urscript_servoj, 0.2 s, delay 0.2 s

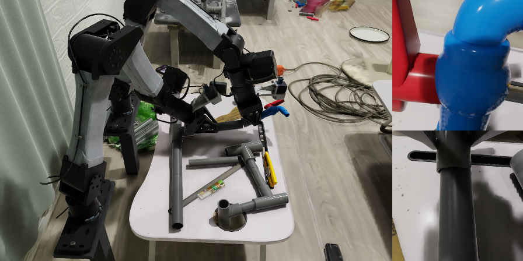R joints 63 115 53 11 47 41, 301 118 33, 85 5 -53, 6 -100 1, 27. L joints -13 110 75 -36 -8 -21, 418 130 58, 34 7 -94, 16 -99 -1, 33. Camera 275 -654 653, -3 77 -64, 100 4 0
servoj([1.0999, 2.0084, 0.9308, 0.1906, 0.8201, 0.7195]) # right
rq_move(181) # right
servoj([-0.2196, 1.9167, 1.3053, -0.6317, -0.1363, -0.3609]) # left
rq_move(165) # left

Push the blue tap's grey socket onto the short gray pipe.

servoj([1.1077, 2.0054, 0.9102, 0.1844, 0.8252, 0.7354]) # right
rq_move(255) # right
servoj([-0.2347, 1.8673, 1.2274, -0.5966, -0.1383, -0.3992]) # left
rq_move(254) # left
